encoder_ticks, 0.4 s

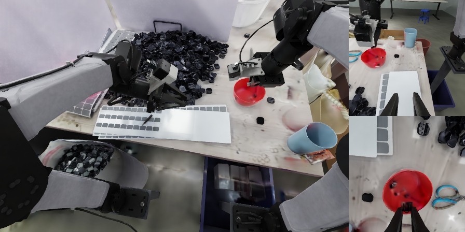R joints 4 110 96 -65 -6 -95, 406 -178 125, 17 13 -98, 97 16 19, 14. L joints -6 93 62 -48 72 76, 282 44 184, -4 -95 -32, -100 2 4, 22. Camera 56 5 553, 43 13 -90, 13 -99 -8
2099,3298,3137,1310,1977,964,14,1985,3101,2759,1502,2868,2914,22

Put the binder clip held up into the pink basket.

2049,3182,2956,1308,1507,1003,12,1929,3061,2713,1722,2844,2701,22
